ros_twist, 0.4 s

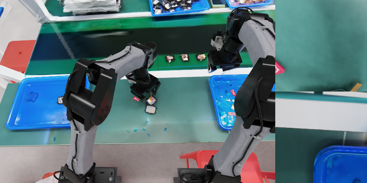R 405 -287 104, 7 0 -100, 9 -100 1, 57. L 321 -9 25, -22 -20 -96, 70 -71 -1, 62. Camera -3 0 702, 46 5 -89, 2 -100 -5

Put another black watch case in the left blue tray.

right_twist: {linear: {x: 0.000, y: 0.000, z: 0.001}, angular: {x: 0.00, y: 0.00, z: 0.00}}
right_gripper: {position: 0.057}
left_twist: {linear: {x: 0.000, y: 0.000, z: -0.001}, angular: {x: 0.00, y: 0.01, z: 0.00}}
left_gripper: {position: 0.062}
